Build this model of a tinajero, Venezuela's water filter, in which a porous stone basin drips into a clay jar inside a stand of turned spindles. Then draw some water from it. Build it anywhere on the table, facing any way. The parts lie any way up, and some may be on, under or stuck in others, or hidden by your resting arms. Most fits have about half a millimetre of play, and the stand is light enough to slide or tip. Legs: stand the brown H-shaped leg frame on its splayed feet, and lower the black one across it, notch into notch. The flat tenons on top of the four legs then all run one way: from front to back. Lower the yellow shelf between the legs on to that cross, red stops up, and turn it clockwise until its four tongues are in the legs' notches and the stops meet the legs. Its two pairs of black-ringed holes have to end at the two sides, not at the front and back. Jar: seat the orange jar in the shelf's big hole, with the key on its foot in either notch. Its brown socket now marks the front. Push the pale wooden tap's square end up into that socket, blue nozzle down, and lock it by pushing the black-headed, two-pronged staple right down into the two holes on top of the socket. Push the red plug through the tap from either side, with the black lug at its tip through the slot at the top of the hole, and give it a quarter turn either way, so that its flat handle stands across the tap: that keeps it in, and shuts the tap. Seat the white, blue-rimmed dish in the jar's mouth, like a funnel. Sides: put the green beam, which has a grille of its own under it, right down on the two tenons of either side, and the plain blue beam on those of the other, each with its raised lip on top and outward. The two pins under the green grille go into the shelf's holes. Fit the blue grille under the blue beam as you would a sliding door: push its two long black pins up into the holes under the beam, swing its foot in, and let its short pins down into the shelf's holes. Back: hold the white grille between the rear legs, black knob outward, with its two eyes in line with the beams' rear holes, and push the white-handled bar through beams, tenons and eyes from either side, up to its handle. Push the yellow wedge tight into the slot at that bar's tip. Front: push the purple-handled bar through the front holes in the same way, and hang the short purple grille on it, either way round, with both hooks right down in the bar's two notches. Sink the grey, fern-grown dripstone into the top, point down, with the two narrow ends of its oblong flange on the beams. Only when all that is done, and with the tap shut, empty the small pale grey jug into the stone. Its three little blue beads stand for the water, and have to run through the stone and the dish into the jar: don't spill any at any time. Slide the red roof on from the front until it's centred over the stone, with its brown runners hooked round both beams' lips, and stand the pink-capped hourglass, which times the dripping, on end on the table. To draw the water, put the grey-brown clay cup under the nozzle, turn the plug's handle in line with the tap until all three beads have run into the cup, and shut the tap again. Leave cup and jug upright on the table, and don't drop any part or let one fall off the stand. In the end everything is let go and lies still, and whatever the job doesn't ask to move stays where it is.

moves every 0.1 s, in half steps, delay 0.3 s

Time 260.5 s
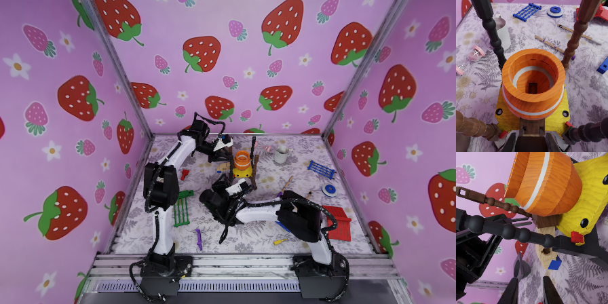C550 R496682373510517598535592480022 L502675393582558503504500400025

R495524506505510496500
R495524506505508496500
R495528506504508495500
R498532506504508495500
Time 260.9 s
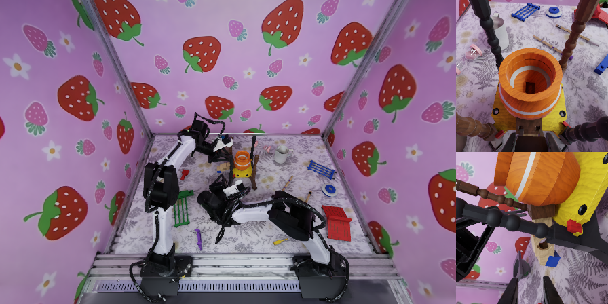C550 R494686374511516598534592482022 L502675393582558503504499400025

R500532507502508494500
R504526505502508494500
R506520502502508494500
R508518503502508494500
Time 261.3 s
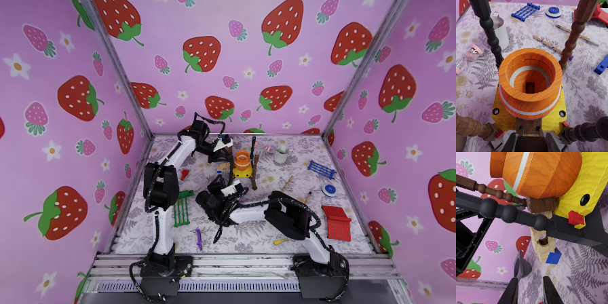C550 R492687375510515598534593482022 L502675393582558503504499400025

R508518503502508494500
R507518500502508494500
R507512500501506496500
R506504499
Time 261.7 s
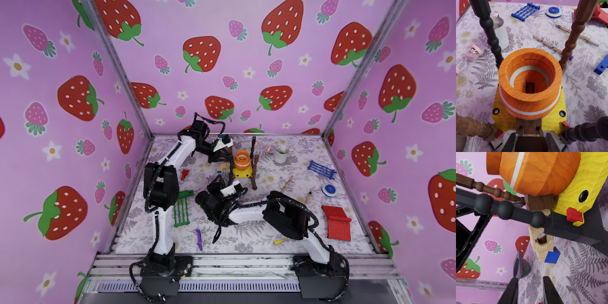C550 R492688375511515598534592482022 L502675393582558503504499400025

hold
hold
hold
hold
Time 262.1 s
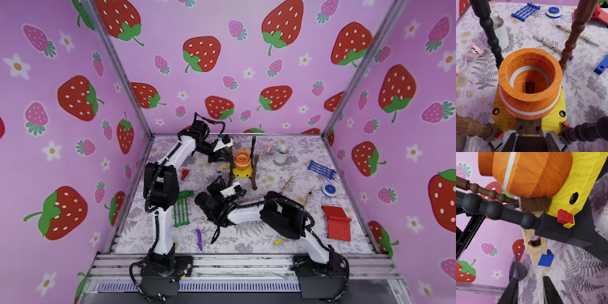C550 R493690375514514598535592482022 L502675393582558503504499400025

hold
hold
hold
hold
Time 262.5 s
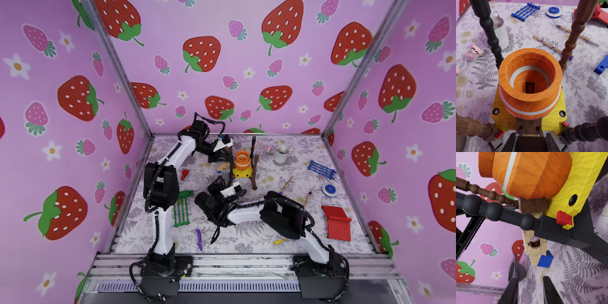C550 R493690375515514598536592482022 L502675393582558503504499400025

L500502503
L502506504504500501490
L502506504
L502506504
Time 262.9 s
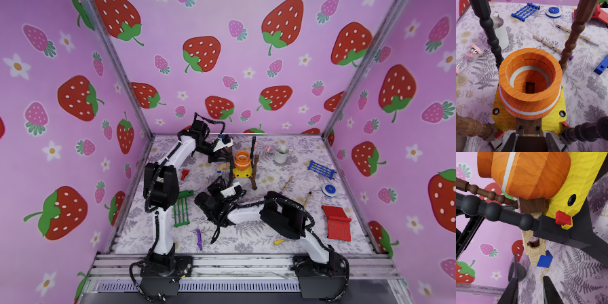C550 R493690375515514598536592482022 L502675393582558503504499400025

L502502504
L500502503
hold
hold
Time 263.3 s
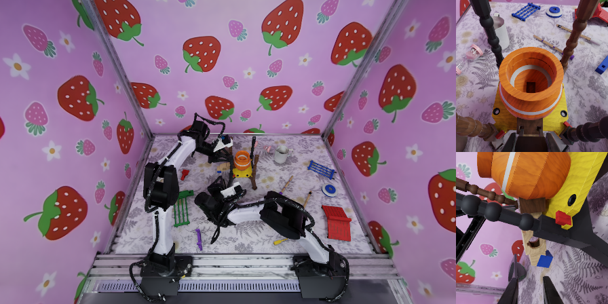C550 R493690375515514598536592482022 L502675393582557503504500400025

hold
hold
hold
hold
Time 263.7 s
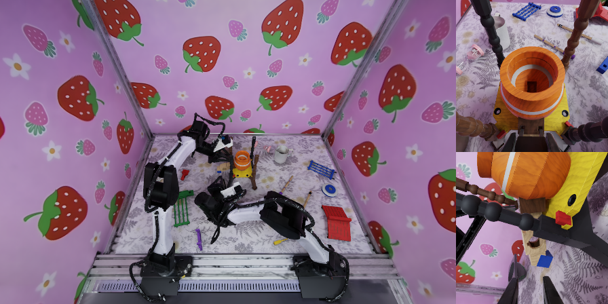C550 R493690375515514598536592482022 L502676393582558504504501400025

L502502501
L503504502
L503504502
L502504501
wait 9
L503502500
L503504500498500499490
L503504500
hold
hold
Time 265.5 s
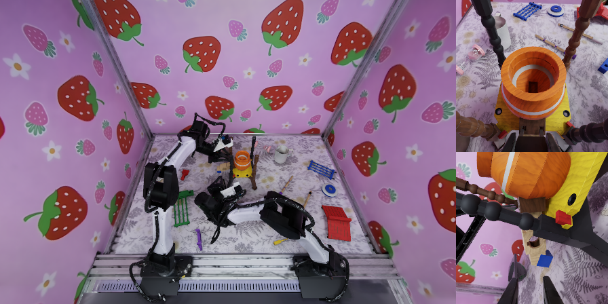C550 R493690375514514598536592482022 L503675394582558504504501400025

L501504498
L501504498
hold
hold
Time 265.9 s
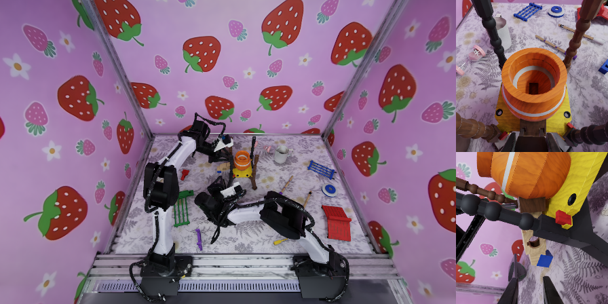C550 R493690375514514598536592482022 L503676394582558504505501400025

L501506498
L503508500
L504508498
L504508501497500500490
L504506501
L502504501
L502504501
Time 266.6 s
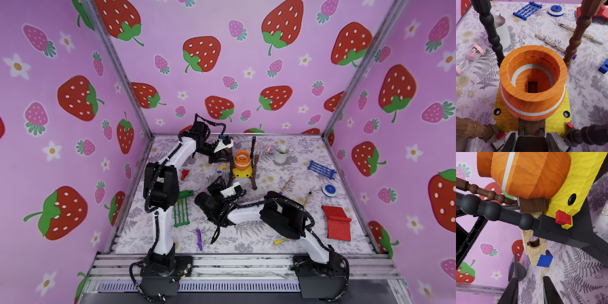C550 R493690375514514598536592482022 L503677393582558504504500400025

hold
L502504501
L502504501
L502504501
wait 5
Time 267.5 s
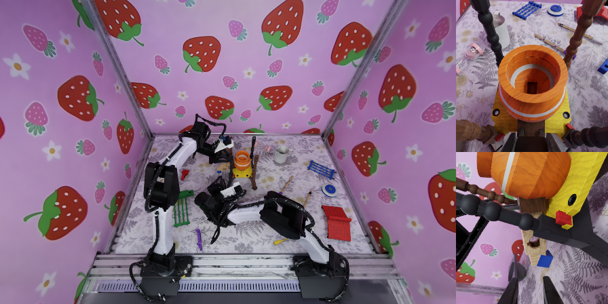C550 R493690375514514598536592482022 L503677393582558504505500400025

L499496502
L500496500
L502500501
L503504500
L503506500
L504510501502500501490
L504510501
L504510501
L504510501
L503510500
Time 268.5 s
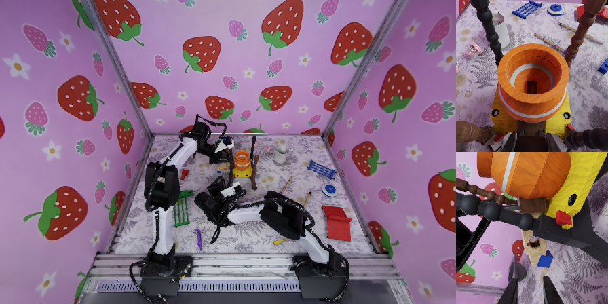C550 R493690375514514598536592482022 L504678393581558503505499400025

L503508500
L503506500
L500502500
hold
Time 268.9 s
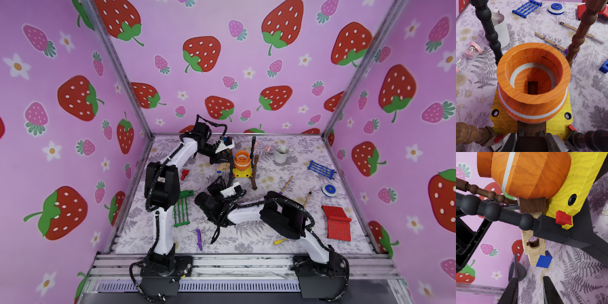C550 R493690375514514598536592482022 L504679393581558504504500400025

hold
hold
hold
L501504498
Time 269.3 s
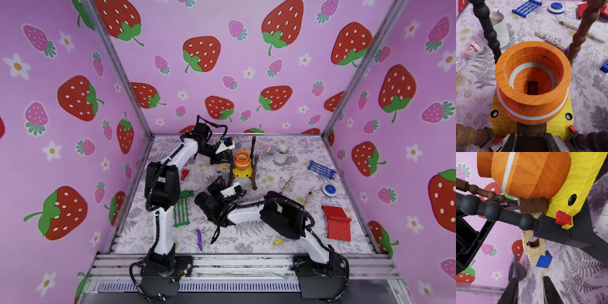C550 R493690375514514598536592482022 L504679393581558504504500400025

L503510500
L503508500
L504510501
L506512502
L507516500
L507518500
